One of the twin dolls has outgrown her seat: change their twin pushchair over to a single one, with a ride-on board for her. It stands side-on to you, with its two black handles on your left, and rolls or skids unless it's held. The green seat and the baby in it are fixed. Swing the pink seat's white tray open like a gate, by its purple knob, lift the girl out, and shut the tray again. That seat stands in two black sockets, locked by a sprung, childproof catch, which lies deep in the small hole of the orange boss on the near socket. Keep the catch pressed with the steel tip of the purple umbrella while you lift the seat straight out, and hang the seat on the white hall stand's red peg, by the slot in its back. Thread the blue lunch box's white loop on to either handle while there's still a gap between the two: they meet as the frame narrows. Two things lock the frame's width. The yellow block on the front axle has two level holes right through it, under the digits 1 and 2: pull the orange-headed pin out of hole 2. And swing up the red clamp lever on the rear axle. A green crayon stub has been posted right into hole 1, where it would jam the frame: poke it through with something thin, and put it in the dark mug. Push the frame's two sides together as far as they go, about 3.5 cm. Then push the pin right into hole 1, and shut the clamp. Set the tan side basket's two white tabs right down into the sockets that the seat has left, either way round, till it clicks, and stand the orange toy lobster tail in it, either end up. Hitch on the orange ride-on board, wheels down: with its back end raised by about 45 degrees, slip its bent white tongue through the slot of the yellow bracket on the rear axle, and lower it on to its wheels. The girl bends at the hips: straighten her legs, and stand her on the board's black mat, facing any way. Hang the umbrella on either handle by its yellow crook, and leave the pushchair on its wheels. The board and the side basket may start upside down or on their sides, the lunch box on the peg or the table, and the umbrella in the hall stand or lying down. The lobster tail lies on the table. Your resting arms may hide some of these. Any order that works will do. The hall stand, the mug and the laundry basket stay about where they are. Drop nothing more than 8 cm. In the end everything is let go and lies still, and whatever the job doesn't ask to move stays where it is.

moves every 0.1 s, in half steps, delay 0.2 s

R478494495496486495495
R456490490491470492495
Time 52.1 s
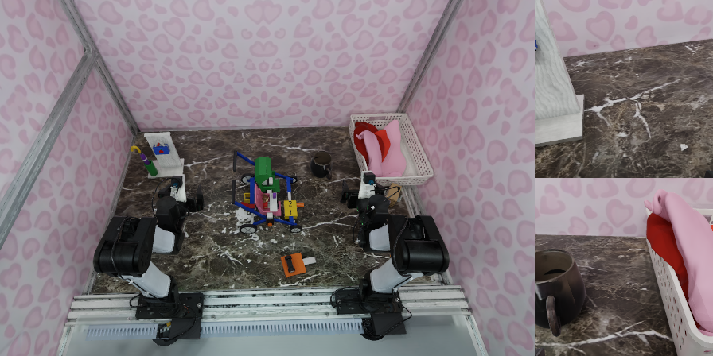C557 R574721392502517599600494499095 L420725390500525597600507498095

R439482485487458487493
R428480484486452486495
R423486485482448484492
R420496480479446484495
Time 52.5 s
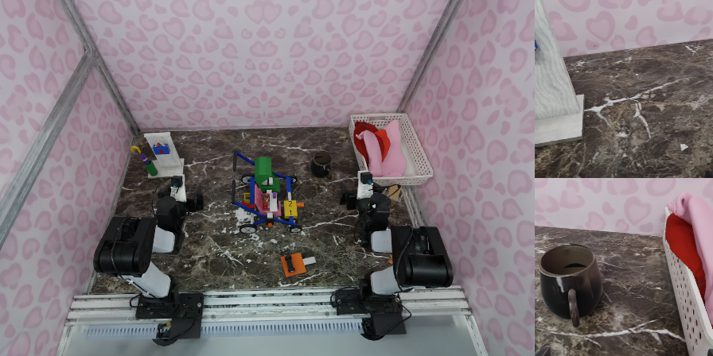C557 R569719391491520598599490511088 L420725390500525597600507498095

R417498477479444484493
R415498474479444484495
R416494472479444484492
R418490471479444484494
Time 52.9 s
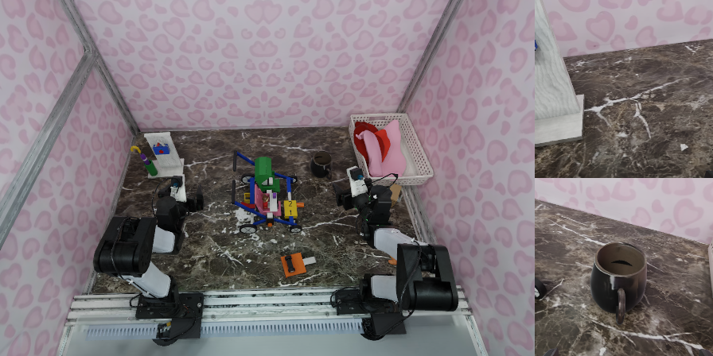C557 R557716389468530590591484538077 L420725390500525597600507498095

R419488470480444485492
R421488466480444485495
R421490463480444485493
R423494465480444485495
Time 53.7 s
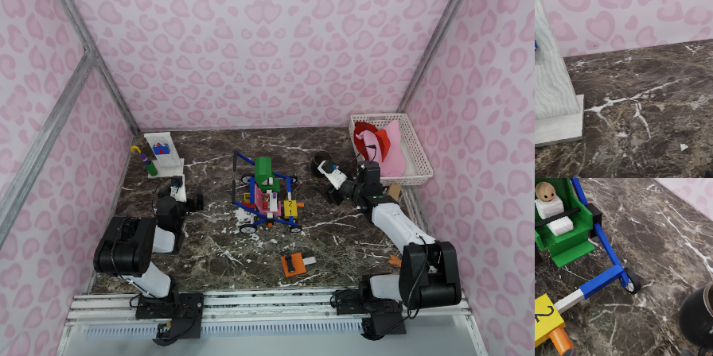C557 R536711384437549561561482577059 L420725390500525597600507498095

R428490455479446486493
R430492454479446486495
R433492452477446488492
R435492452477448488495
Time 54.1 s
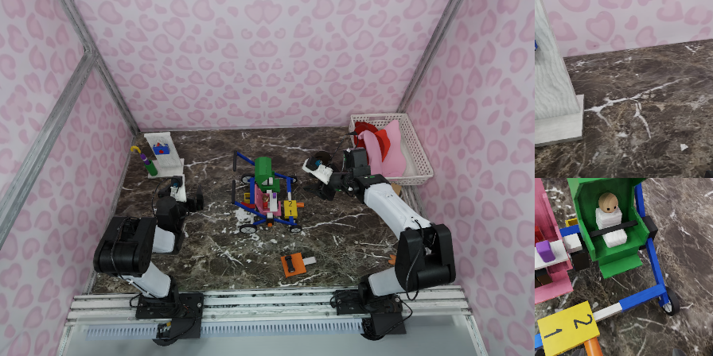C557 R523709381428560537534485593048 L420725390500525597600507498095

R456494455481460492500
R464496455482466494500
R469496458482468494500
R462494466483470495500
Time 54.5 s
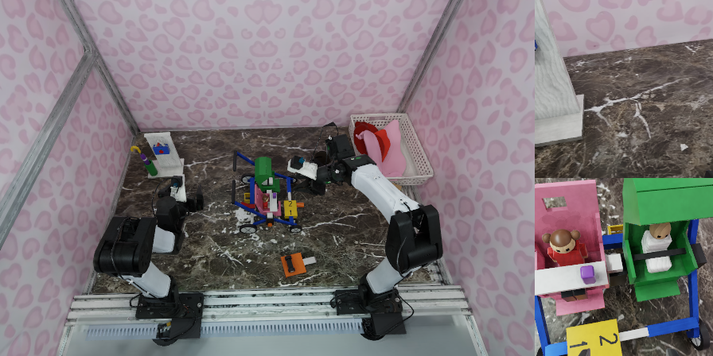C557 R515708378427566519516489598043 L420725390500525597600507498095

R471492470486476498500
R479500471488484502495
R481502474490490503495
R478504479491492502500
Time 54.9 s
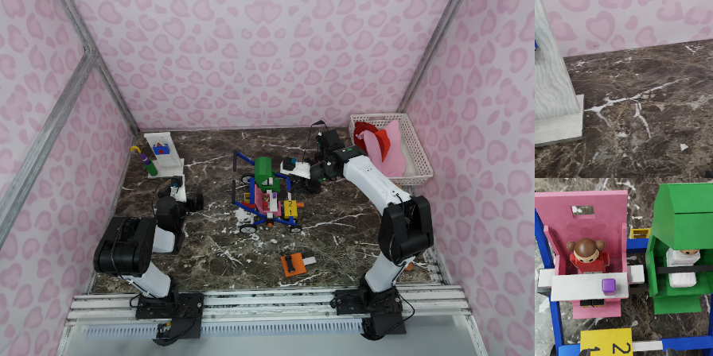C557 R511708376429569508504492600042 L420725390500525597600507498095

R477508480491492502500
R480508485493492503500
R483508488493496503500
R482506491494496505500
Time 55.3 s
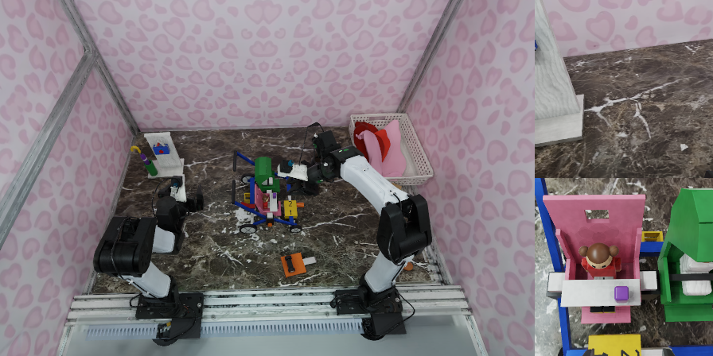C557 R509709374429570505501494600039 L420725390500525597600507498095

R484504490494496505500
R488506489493498503500
R491504489493498503500
R493504488493498503500
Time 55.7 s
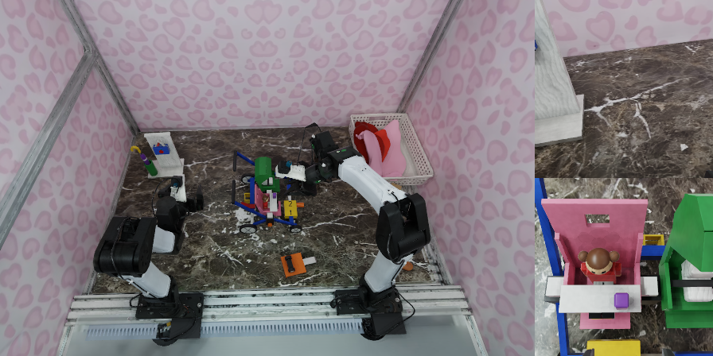C557 R508710374428570505500493600039 L420725390500525597600507498095

R493504488491498502500
R493506485491498502500
R493506485491498502500
R494506487491498502500
R494506487491498502500
R494506487491498502500
R494506487491498502500
R494504487491498502500
R494506487491498502500
R494504487491498502500
R496504488491498502500
R496504488491498502500
R496504488491498502500
R496502488493498503500
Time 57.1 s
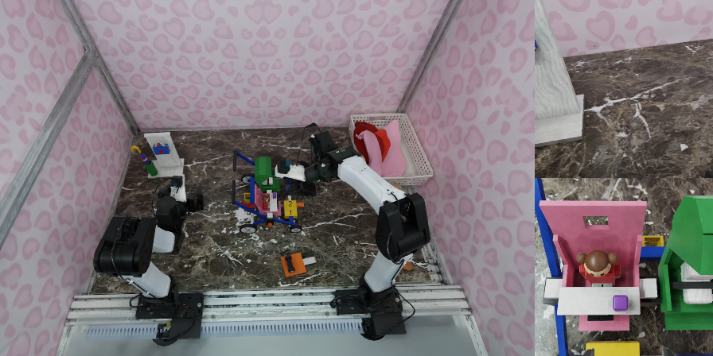C557 R507710374428570505500493600039 L420725390500525597600507498095

R496502488493498503500
R496500488493498503500
R496502488494498502500
R497502490493498501500
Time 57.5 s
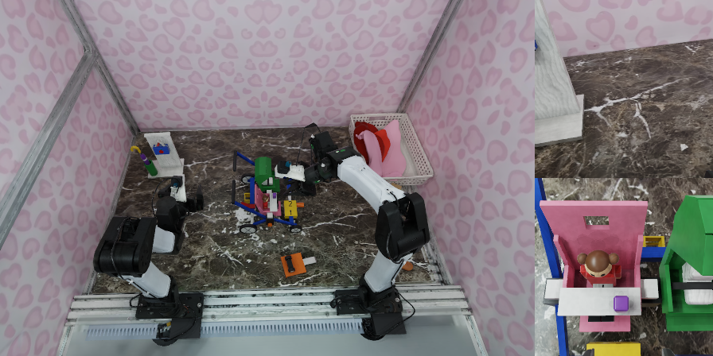C557 R507710374428569504500494600039 L420725390500525597600507498095

R497502490493498501500
R497502490493498501500
R497498490
R495496491
R497496493
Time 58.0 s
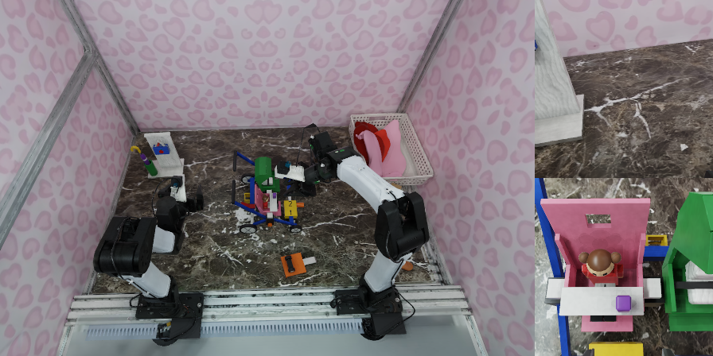C557 R507711373428570503499495600039 L420725390500525597600507498095

R496496495
R497496497
R497496497
R486506498
R476516499
R469524499
R467528501
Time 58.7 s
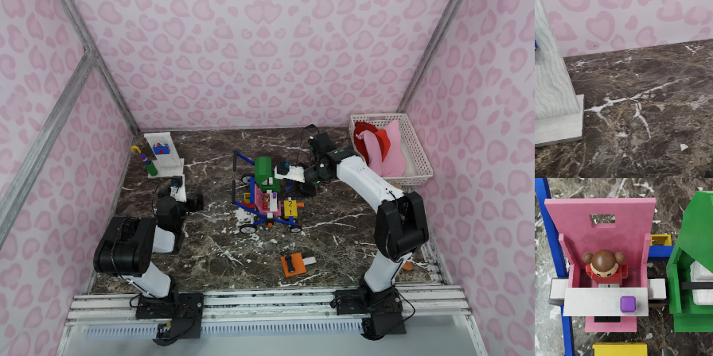C557 R506712373428570501499497600039 L420725390500525597600507498095

R473528504
R477526506
R484518505
R488516504
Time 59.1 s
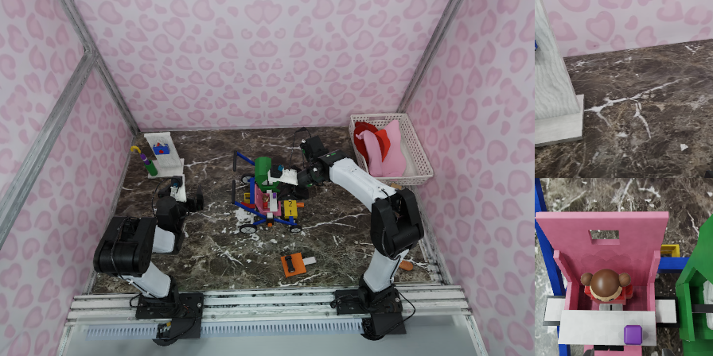C557 R501715372428569500497497600039 L420725390500525597600507498095

R489516506
R491520505
R490522503
R491522502
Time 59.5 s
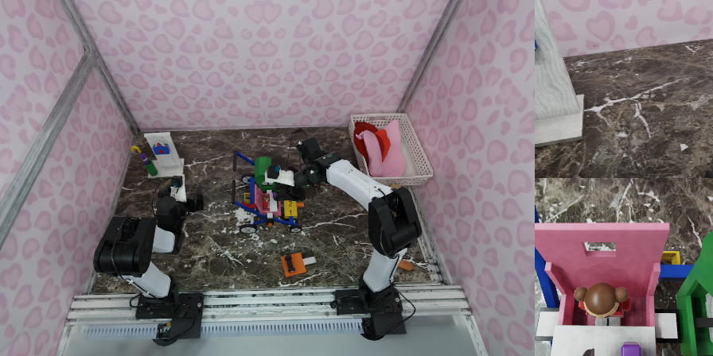C557 R499716373427568500498497600039 L420725390500525597600507498095

R494518505
R497516505
R499512506
R501512504
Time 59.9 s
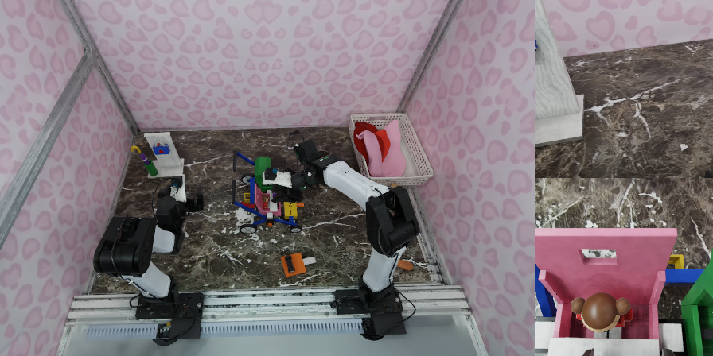C557 R497718372427568500497498600039 L420725390500525597600507498095

R503510503
R503512503
R503510503
R503510503
R503512503
R503512503
R503512503
R504510502
R503510503
R504508502
R501508502
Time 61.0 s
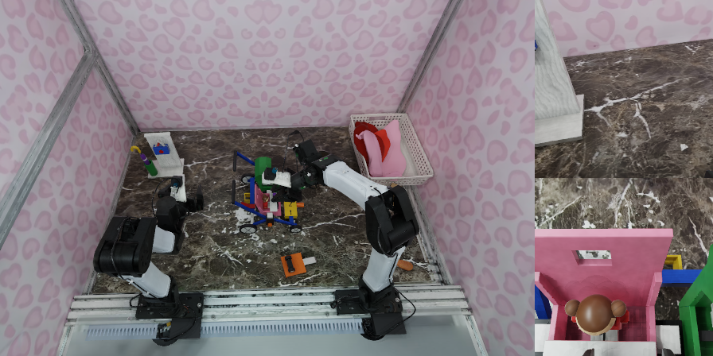C557 R497718373427568500498497600039 L420725390500525597600507498095

R501508502
R501506502
R503508500
R503506500
R503506500
R501506502
R501506502
R501506502
R501506502
R501506502
R501506502
R503504500
hold
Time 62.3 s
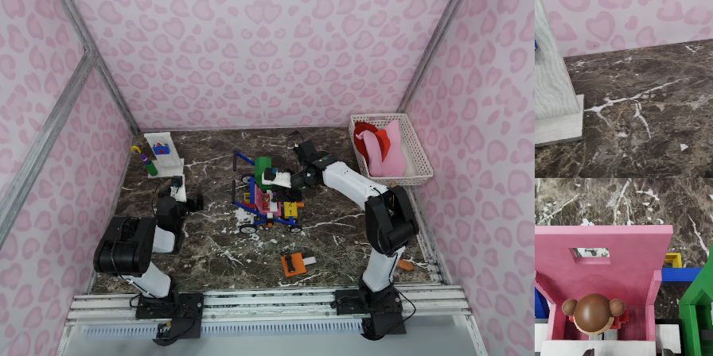C557 R497719373427569501498497600039 L420725390500525597600507498095

hold
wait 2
R500500500501500502495
R500500500501500502495
R500498500501500502495
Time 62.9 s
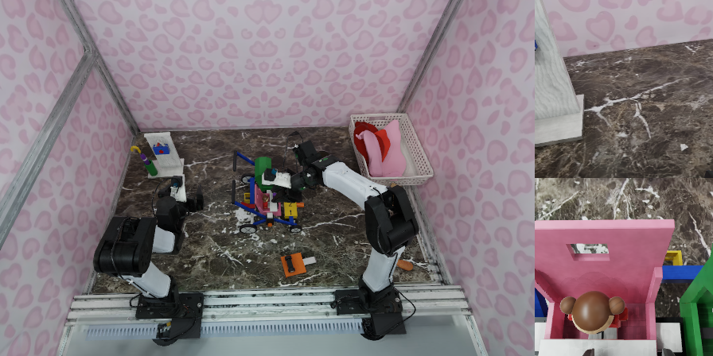C557 R497720373428569501499497600038 L420725390500525597600507498095

R501498502500500500495
R501498502500500500495
R501498502500500500495
R501498502500500500495
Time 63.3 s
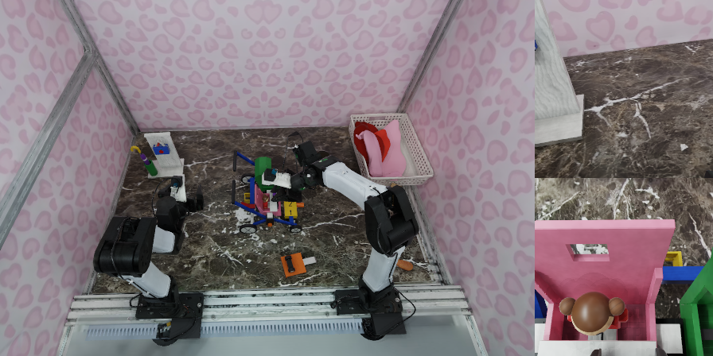C557 R497720373427569501499497600030 L420725390500525597600507498095

R501498502500500500495
R501498502500500500495
R501498502500500500495
R501498502500500500495
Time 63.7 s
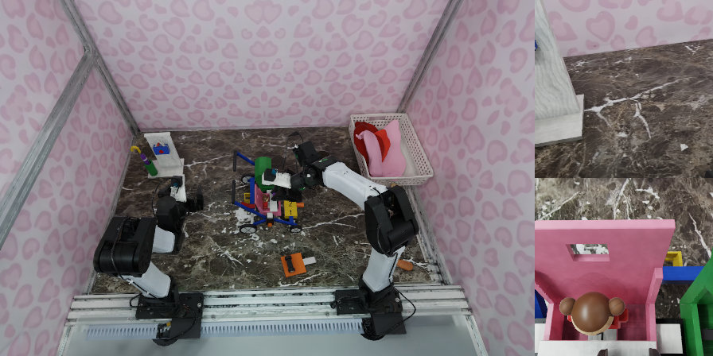C557 R497720373427569501499497600023 L420725390500525597600507498095

R500498500500500500495
R500498500500500500495
R500498500500500500495
R501498502500500500495
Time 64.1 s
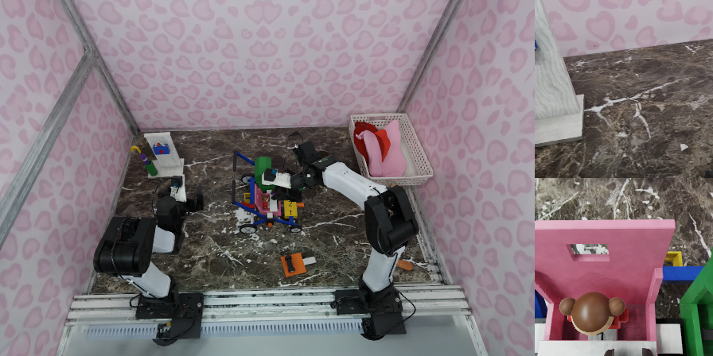C557 R497720373427569501499497600015 L420725390500525597600507498095

R500498500500500500495
R500498500500500500495
R500498500500500500495
R500498500500500500508
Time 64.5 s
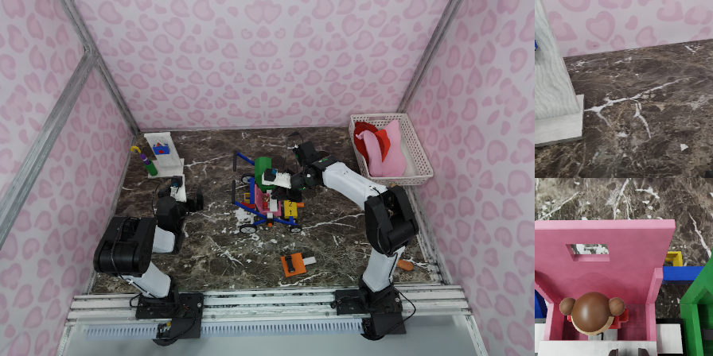C557 R497720373427569501499497600012 L420725390500525597600507498095

R508498501500516500500
R514498502500532500500
R521498501500546500500
R524498501500554500500
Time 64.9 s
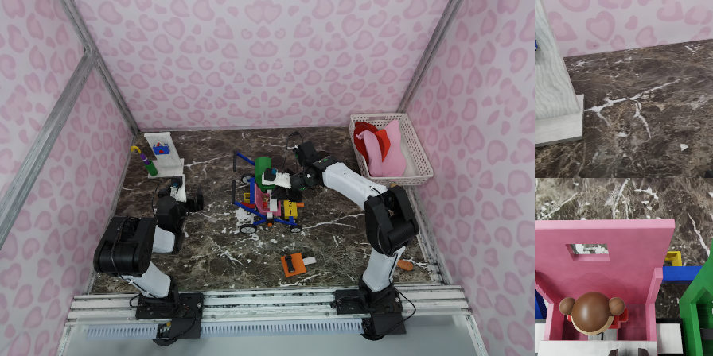C557 R497720373427568504503497600012 L420725390500525597600507498095

R524498501499556498500
R526496500499556498500
R526498497499556498500
R525498496499556498500
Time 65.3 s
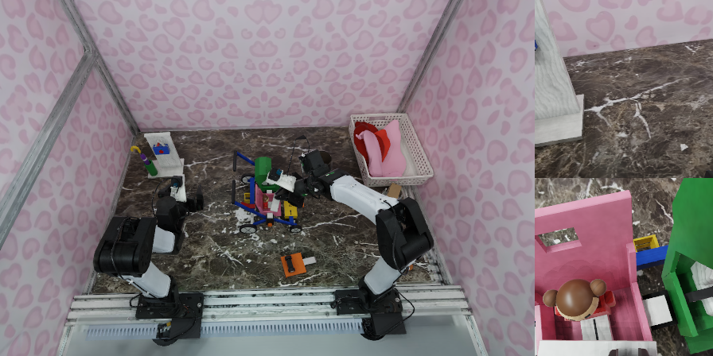C557 R501720374431568523529497596012 L420725390500525597600507498095

R526496494499558498500
R525498493500558500500
R525498490498558501500
R524498488500558503500
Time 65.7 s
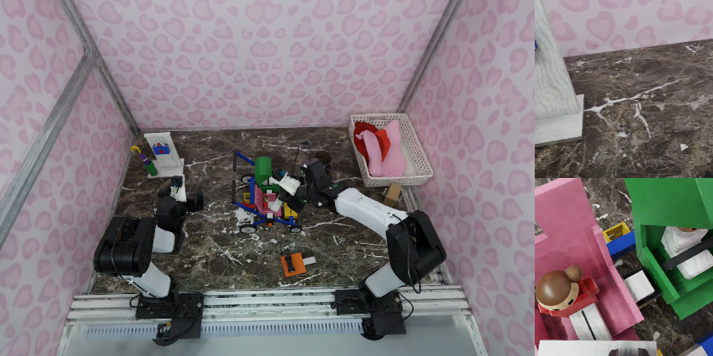C557 R504720373440569541553496584012 L420725390500525597600507498095

R523498487500558503500
R524498486500558503500
R523498484500558503500
R522498482500558503500
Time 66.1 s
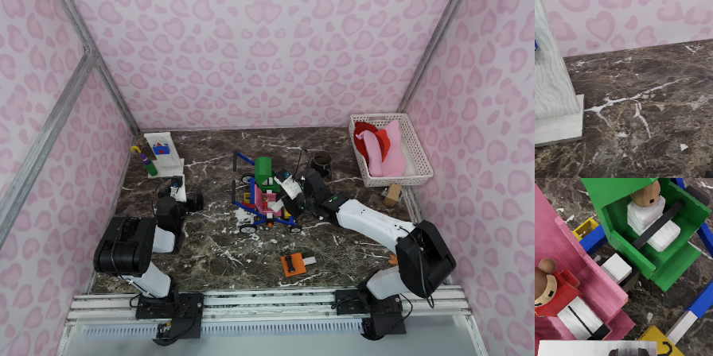C557 R507720372452569554572496569012 L420725390500525597600507498095

R523498481500558503500
R526498481500560503500
R526498481500560503500
R526496481500558503500
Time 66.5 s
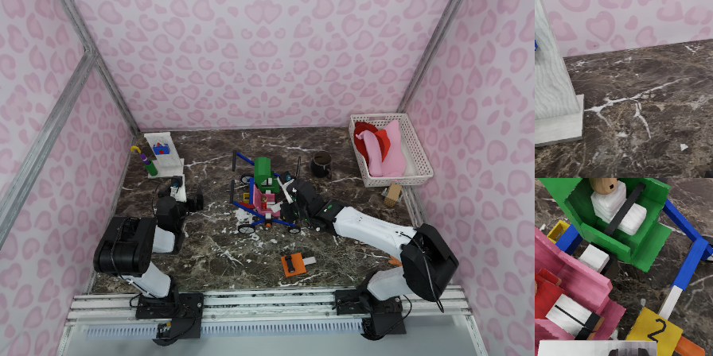C557 R509720370468569565588496548012 L420725390500525597600507498095

R523496487501544502500
R520496487500542500500
R516496485500542500500
R516494485500540500500
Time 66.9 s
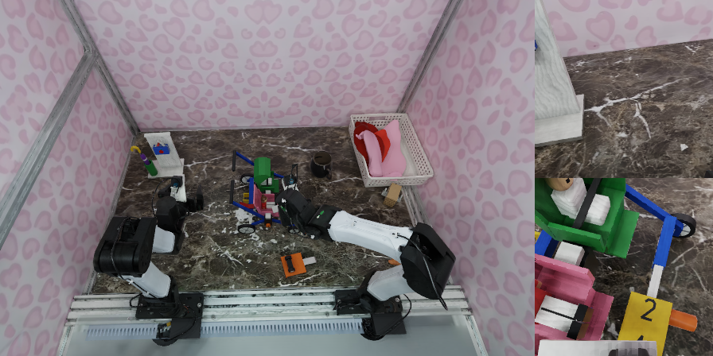C557 R511720368483569571597497526012 L420725390500525597600507498095

R514496486500536500500
R514496489501528502500
R512496493500522500500
R512496496500514500500
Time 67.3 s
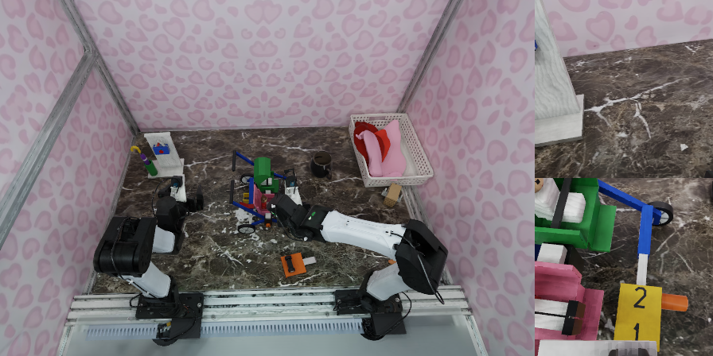C557 R512720366495569572600497509012 L420725390500525597600507498095

R510494497502510499500
R509496498503506497500
R509494498503504497500
R507494499502504496500
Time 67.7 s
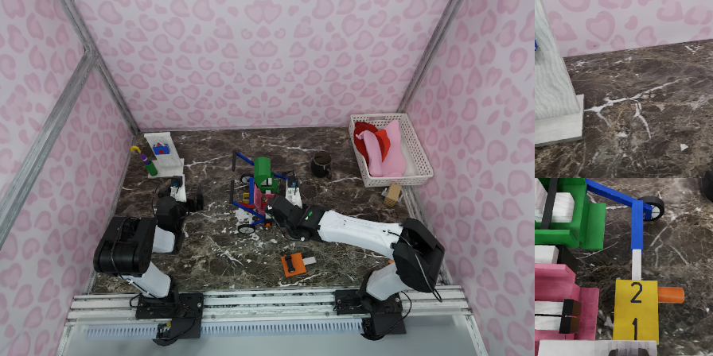C557 R513720365499570572600499503012 L420725390500525597600507498095

R507494499503504495500
R507494499503502495500
R507494499
R507494499
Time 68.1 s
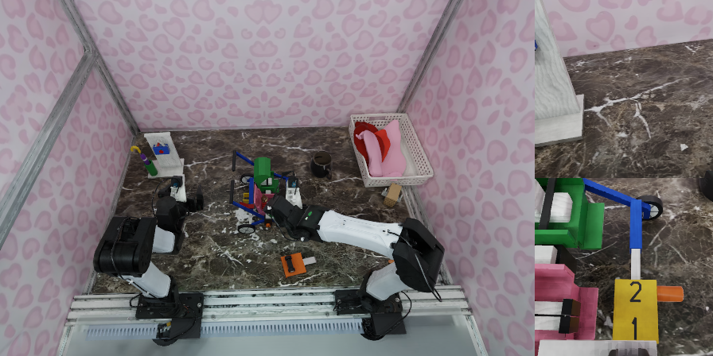C557 R513720365499570572600499502012 L420725390500525597600507498095

R507494499
R507494499
R507494499
R506494501
R504494502
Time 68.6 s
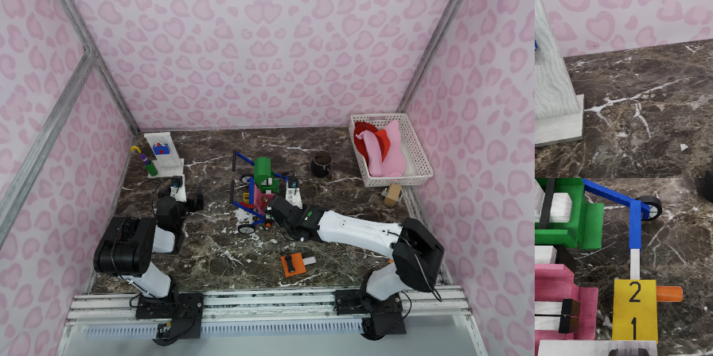C557 R513720365500569572600498502012 L420725390500525597600507498095

R503496500
R503496500
R503496500
R503496500
R503496500
R503496500
R501496502
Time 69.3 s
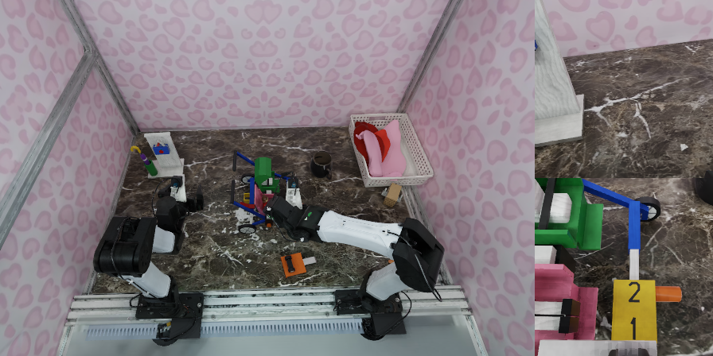C557 R513720365501569572600497502012 L420725390500525597600507498095

hold
hold
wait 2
R501496502501502502516
R501496502501502502516
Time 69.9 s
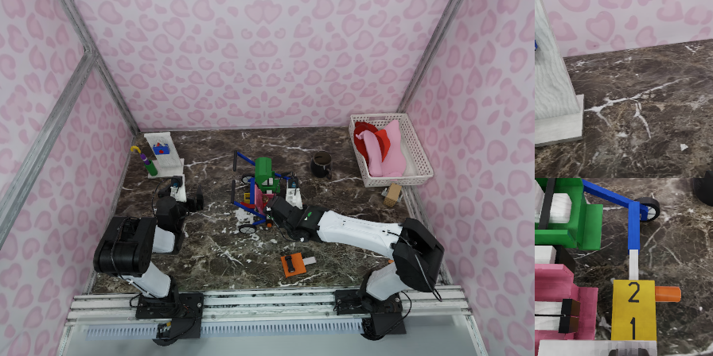C557 R514720365501569572600496501012 L420725390500525597600507498095

R497496503501500504510
R491494505502500506500
R489492506503500507500
R489492506503500507500
